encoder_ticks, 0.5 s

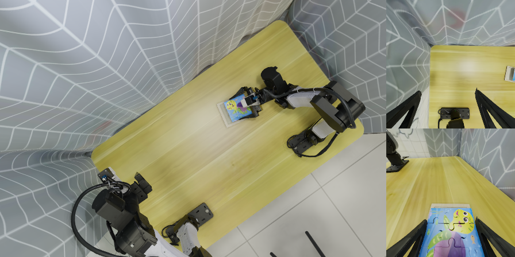R joints 8 101 25 29 -61 -43, 269 -119 38, 19 92 -34, 98 -21 0, 84. L joints 12 78 99 -85 7 11, 273 351 303, 47 -1 -88, 0 -100 1, 92. Camera 257 98 1237, 4 -2 -100, -58 -81 -1
2143,3196,2334,2376,1353,1559,84,2188,2930,3179,1079,2124,2170,92

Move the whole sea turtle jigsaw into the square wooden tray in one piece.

2188,3255,2342,2462,1397,1612,64,2188,2930,3179,1079,2124,2170,92
